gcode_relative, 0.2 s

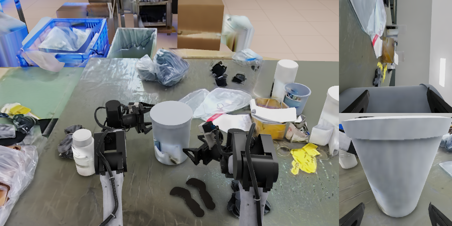R 485 -22 104, 56 80 -19, 82 -58 -2, 90. L 634 139 116, 46 -89 -1, 4 1 100, 80. Camera -343 -8 856, 80 7 -59, 9 -100 0

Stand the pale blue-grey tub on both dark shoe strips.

T1 G91 G1 X3.8 Y4.2 Z2.8
T2 G91 G1 X-4.8 Y-5.0 Z9.9 A0.0 B-0.5 C0.4 S80.3
